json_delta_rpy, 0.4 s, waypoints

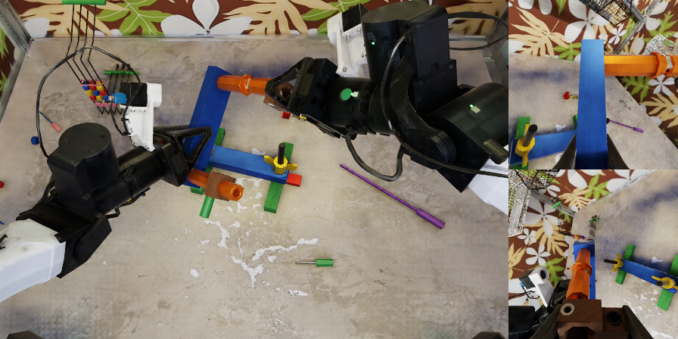R 332 -41 297, 52 66 -55, 11 -68 -72, 52. L 337 86 203, 68 -70 -21, -53 -67 53, 22. Camera -6 -5 720, 48 1 -88, 1 -100 -1

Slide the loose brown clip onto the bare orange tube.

{"right": {"position": {"x": 2.2, "y": 0.7, "z": 11.1}, "rotation": {"roll": 0.7, "pitch": -1.7, "yaw": 0.5}, "grip": 0.13}, "left": {"position": {"x": -0.7, "y": 0.8, "z": 0.6}, "rotation": {"roll": 0.1, "pitch": -0.2, "yaw": -0.2}, "grip": 0.00}}
